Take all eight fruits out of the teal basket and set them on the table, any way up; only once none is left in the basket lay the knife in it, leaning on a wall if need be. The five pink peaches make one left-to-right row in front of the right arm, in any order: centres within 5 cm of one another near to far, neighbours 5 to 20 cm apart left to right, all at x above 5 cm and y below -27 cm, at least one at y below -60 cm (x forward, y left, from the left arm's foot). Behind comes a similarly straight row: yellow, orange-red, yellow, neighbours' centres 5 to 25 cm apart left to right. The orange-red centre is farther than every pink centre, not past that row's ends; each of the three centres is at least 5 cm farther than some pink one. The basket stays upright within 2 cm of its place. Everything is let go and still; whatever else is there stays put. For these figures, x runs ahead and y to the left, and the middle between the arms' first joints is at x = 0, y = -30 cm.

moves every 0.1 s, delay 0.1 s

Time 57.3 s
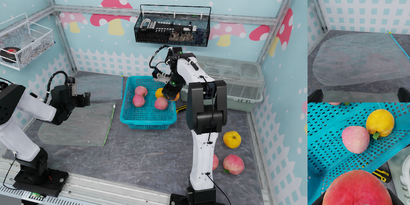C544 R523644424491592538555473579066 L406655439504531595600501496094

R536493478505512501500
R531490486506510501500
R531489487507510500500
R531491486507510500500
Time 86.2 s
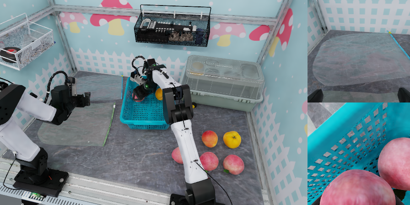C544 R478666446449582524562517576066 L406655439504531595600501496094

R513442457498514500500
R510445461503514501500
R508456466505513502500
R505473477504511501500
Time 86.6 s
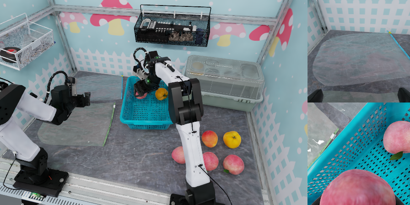C544 R483651431453584527572519567066 L406655439504531595600501496094

R506480478504511501500
R507482474504512501500
R511481464504513501500
R507476474506511502500
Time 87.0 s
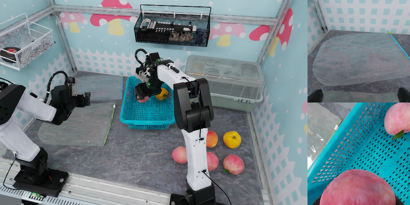C544 R487649420458586529579519558066 L406655439504531595600501496094

R507476476507511502500
R508481474507512502500
R511489464504513501500
R508489472504511501500
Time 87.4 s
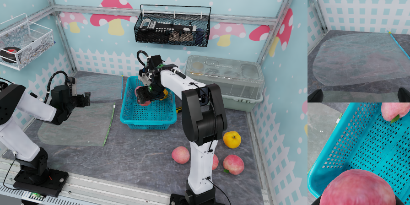C544 R490646409462585535585518550066 L406655439504531595600501496094

R508487474506511502500
R510490472506513502500
R513495463504514501500
R509492473505512501500
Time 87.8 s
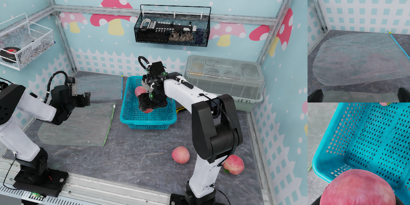C544 R493644398466585539590517541066 L406655439504531595600501496094

R510494475505512502500
R512500472505513501500
R514506464503514501500
R511501472504512501500
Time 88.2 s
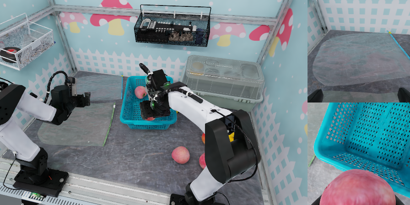C544 R496645385470585544594517531066 L406655439504531595600501496094

R511504476504513501500
R512512475504514501500
R514521467503515500500
R512515476504512501500
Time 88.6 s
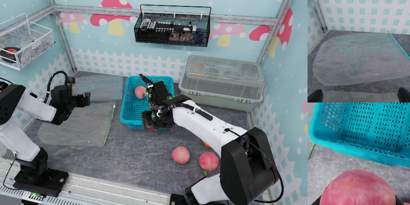C544 R499649375475585546596516523066 L406655439504531595600501496094

R510517485505513502500
R510524489505514502500
R509534485504515501500
R507525490505513501500
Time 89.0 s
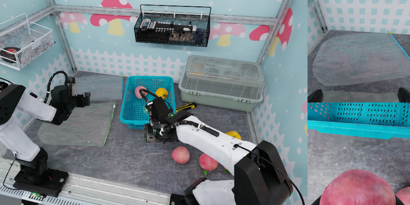C544 R502658367480586547598515513066 L406655439504531595600501496094

R505524499506513502500
R503524506507513503500
R503529505507512502500
R501527505506511502500
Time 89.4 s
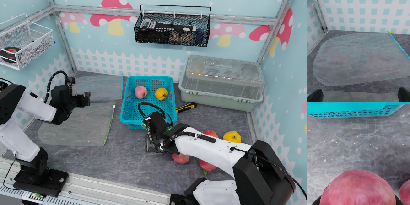C544 R504667365486586549599514503066 L406655439504531595600501496094

R500517507507509503500
R499511509507507503500
R500509508507505503500
R500511506505504502500
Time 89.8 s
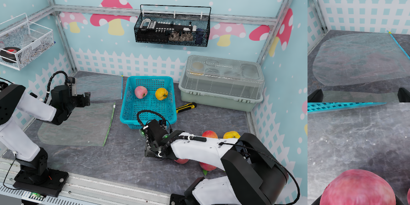C544 R503673365488585551599515498066 L406655439504531595600501496094

R501511504505503501500
R501509504505503501500
R501508504505502501500
R502508504504502500500
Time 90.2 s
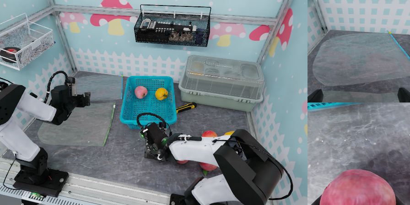C544 R503677365488585552599516497066 L406655439504531595600501496094

R502508503504502500500
R503505503504502500518
R503503502504502500518
R503501502504502500511
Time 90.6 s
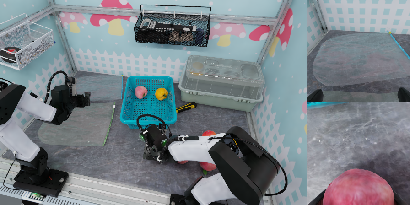C544 R503678366488584552599516496083 L406655439504531595600501496094

R503501502504502500500
R504502501503502499500
R504502500503502499500
R504502500
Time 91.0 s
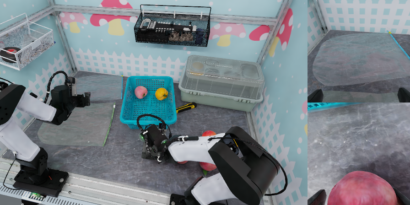C544 R503678366488584554599516496083 L406655439504531595600501496094

R502501501
hold
R500498501
hold
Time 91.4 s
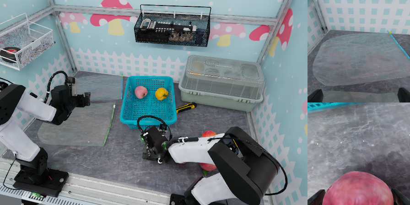C544 R504679367490583555599516495083 L406655439504531595600501496094

hold
hold
R501480491
R503460482
R502441491500498499500
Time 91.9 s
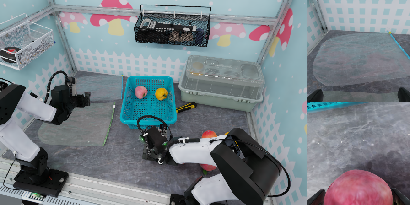C544 R503671364486581557598519497083 L406655439504531595600501496094

R502433505500497497500
R503444523498495493500
R504456534497492490500
R500474538496490491500
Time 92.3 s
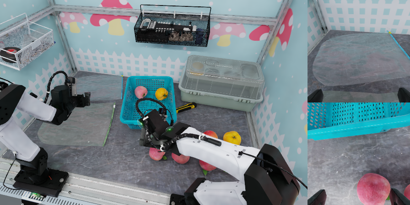C544 R502652372486578561598519498083 L406655439504531595600501496094

R494483538497488493500
R491488537498487495500
R491490527499489497500
R489491531501490498500
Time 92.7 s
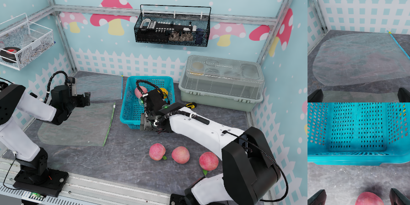C544 R501649384488581557599512504083 L406655439504531595600501496094

R488492537502490499500
R487493547503490500500
R488492539504492501500
R487493539504491501500
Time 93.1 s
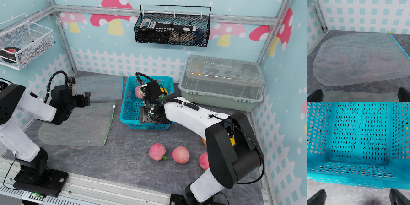C544 R499650394488582556599509509083 L406655439504531595600501496094

R486494542505491501500
R486496550505490500500
R489497540504492501500
R489498540504491501500
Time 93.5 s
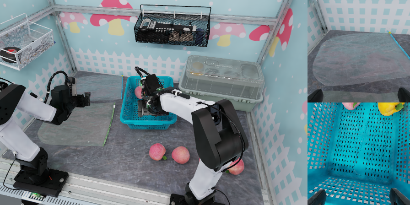C544 R497651405486581557599507515083 L406655439504531595600501496094

R488498542504491501500
R487500550505491500500
R489500540504492501500
R490500539504492501500
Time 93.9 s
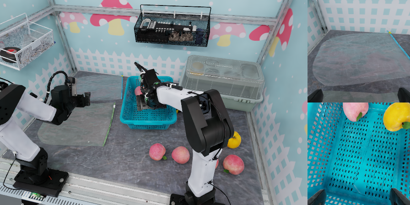C544 R494653417484580558598505520083 L406655439504531595600501496094

R490500542504492501500
R489501551505491500500
R491502540504492500500
R492504538503492500500
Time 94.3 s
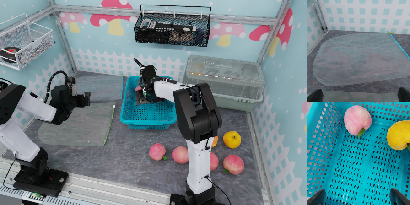C544 R492655428482579559597503525083 L406655439504531595600501496094

R491504540503492500500
R490504546503492500500
R493507537502493500500
R495510528501493500500
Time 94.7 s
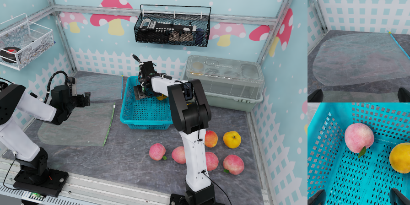C544 R489657440480577561596501530083 L406655439504531595600501496094

R496509523500493500500
R496508523500494500500
R497507521500495500500
R498508517499495500500
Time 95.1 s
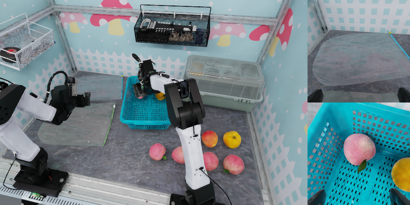C544 R487659447479576562594500533083 L406655439504531595600501496094

R499508514499495500500
R499508513499496501500
R500508512499496501500
R500508512499496501500
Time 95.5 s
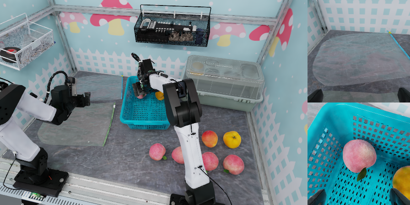C544 R486660450478576562594499534083 L406655439504531595600501496094

R500507512499496501500
R501506509499497501500
R501505507499497501500
R502505505498497501500
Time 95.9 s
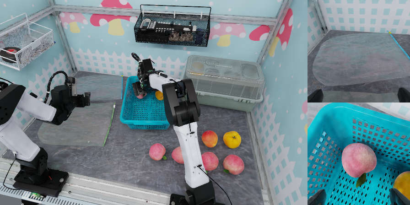C544 R486661452477576562594499535083 L406655439504531595600501496094

R501505505498497501500
R501505504498497501500
R502505504
R502505503
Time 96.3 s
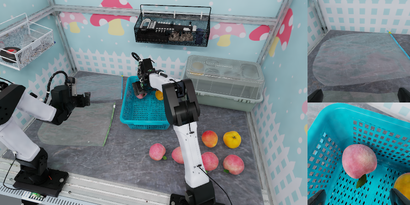C544 R486661452476576561593500536083 L406655439504531595600501496094

R501504501
R499501500
R498499500
R498499500
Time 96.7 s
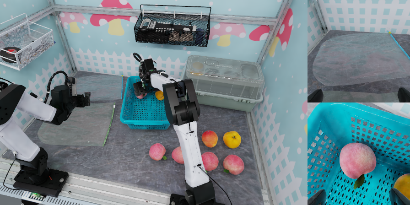C544 R486662453475577559593501538083 L406655439504531595600501496094

hold
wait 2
R496511510501502499500
R493521519501504499500
R493524521500505499500
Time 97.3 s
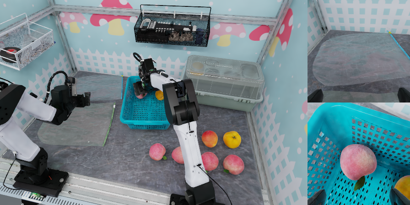C544 R485664455475576560593501538083 L406655439504531595600501496094

R494526519500504499500
R494519516500504500500
R494513515501503500500
R494510513
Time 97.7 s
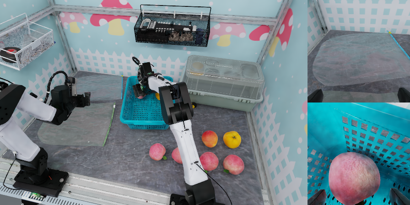C544 R484672462477577560593500536083 L406655439504531595600501496094

R496510508
R496510505
R497509504
R497509504
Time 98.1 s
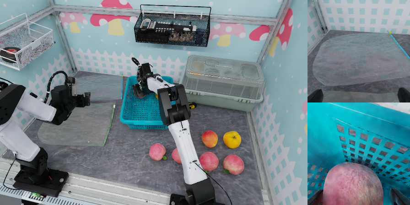C544 R483675465477576561593500536083 L406655439504531595600501496094

R497509504
R497510503
R497509503
R498507501
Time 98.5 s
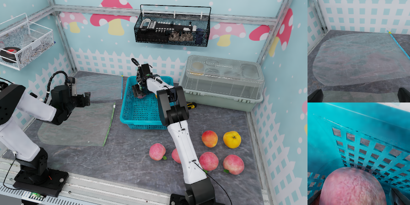C544 R482677466477576561593500536083 L406655439504531595600501496094

R498504500
R499503499499502500495
R498502499500502500495
R498502499500502500494
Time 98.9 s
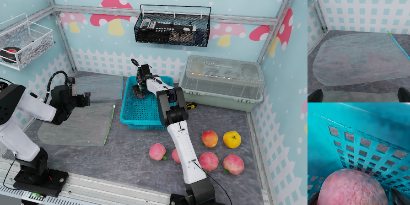C544 R482678467477576560593500536079 L406655439504531595600501496094

R499503499500502500494
R499502499500502500494
R499503499500502500494
R500502499500501500494
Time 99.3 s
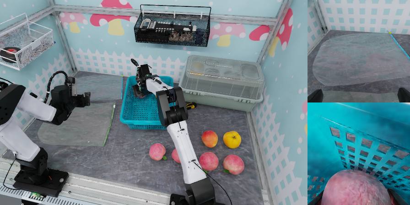C544 R482678467478576561594500534072 L406655439504531595600501496094

R500502500500501500494
R501502500500500500494
R501502500500500500494
R500502499500500500494
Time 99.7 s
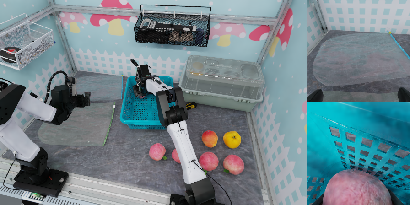C544 R482678467478576561594500534064 L406655439504531595600501496094

R501501500499500499494
R501500500499500499494
R500499499499500499495
R500500499499500499495
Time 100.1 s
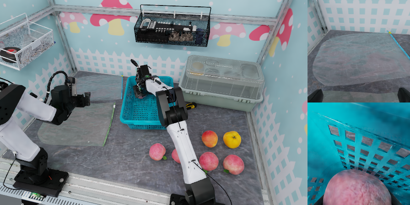C544 R482678467478576561594500534062 L406655439504531595600501496094

R500500500499500500507
hold
hold
hold
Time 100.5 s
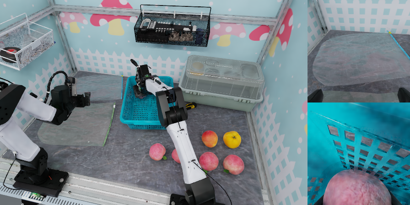C544 R482678467479577561594500533062 L406655439504531595600501496094

hold
R500489500
R500478500
R500459498501498500500
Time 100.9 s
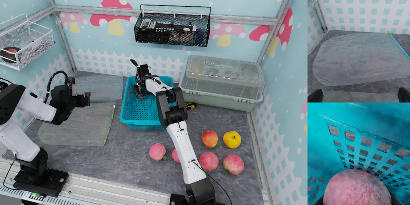C544 R482677466479577560594500533062 L406655439504531595600501496094

R499443497501497500500
R499446483501494500500
R498450470501491501500
R498463457500489500500
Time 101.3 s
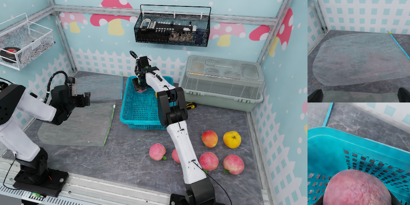C544 R483667463479579557594500535062 L406655439504531595600501496094

R494461471504490502500
R489453475508489504500
R487452474510488504500
R489456463508487504500
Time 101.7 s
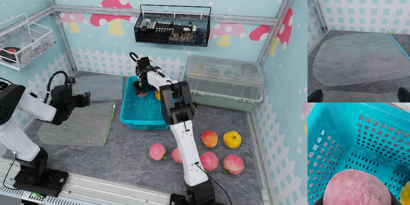C544 R483664451476582552591500542062 L406655439504531595600501496094

R489458473509488504500
R489457473510488504500
R490460470509487504500
R491464461507486504500
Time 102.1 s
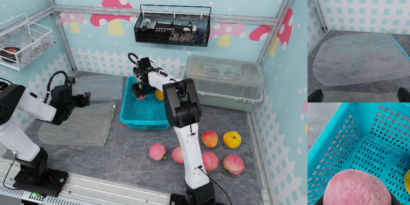C544 R482659440470581550587500550062 L406655439504531595600501496094

R490464470507488504500
R490463470508488504500
R490465466508487504500
R492469457506486504500
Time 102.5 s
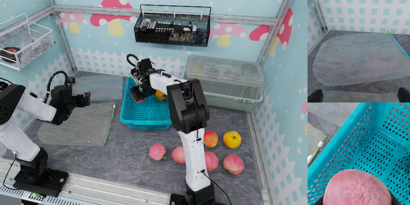C544 R481654429465581548581501558062 L406655439504531595600501496094

R491470466506488504500
R491469467507487504500
R491472463506487504500
R493474454505485503500
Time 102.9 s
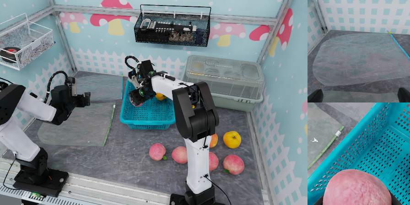C544 R480650417459580544575501567062 L406655439504531595600501496094

R493475463505487504500
R493475462505487504500
R494479459504487503500
R494482450503486503500
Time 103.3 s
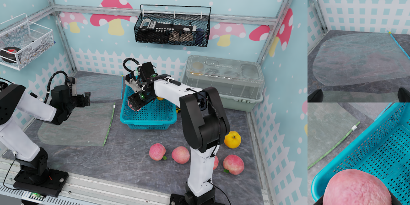C544 R479646407455579542569500573062 L406655439504531595600501496094

R494482459503488503500
R495485459503487503500
R496490457503487503500
R496495449502486502500
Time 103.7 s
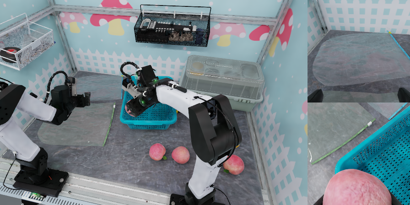C544 R478644396450578538561500579062 L406655439504531595600501496094

R496493458502488502500
R495498462503488503500
R497508463502488503500
R497517457502486503500
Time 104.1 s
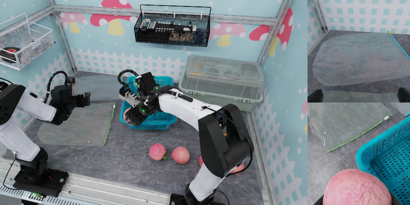C544 R477648381448580530552501586062 L406655439504531595600501496094

R495508468503488504500
R493510478505488506500
R492516486506488506500
R493528485505487506500
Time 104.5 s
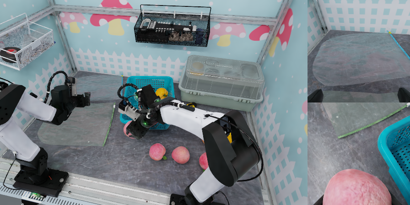C544 R478654375446580525545502589062 L406655439504531595600501496094

R493520488505488506500
R491521494505488506500
R491522498506488506500
R493525499505488506500
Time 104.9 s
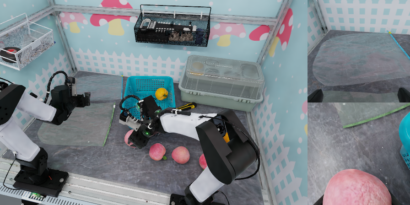C544 R477664372443580521537502593062 L406655439504531595600501496094

R494523498504489505500
R494512501505491506500
R495507502506494506500
R496505501505495506500
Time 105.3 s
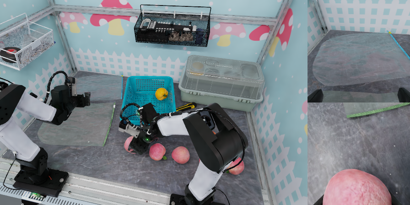C544 R476673371442579517530502595062 L406655439504531595600501496094

R498506500504496505500
R498506499503496505500
R499505499503497505500
R499505499502497505500
